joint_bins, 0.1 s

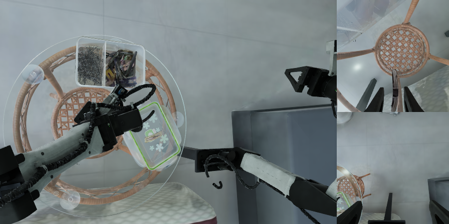R joints -13 77 99 -84 -6 -11, 274 -445 413, 47 0 -88, 0 -100 0, 94. L joints -69 110 66 -35 -8 -34, 155 56 114, 20 -13 -97, -57 -82 0, 28. Camera 142 202 898, 3 -44 -90, 1 -90 44

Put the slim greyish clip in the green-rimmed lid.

128 128 128 128 128 128 255 128 129 129 127 129 129 80
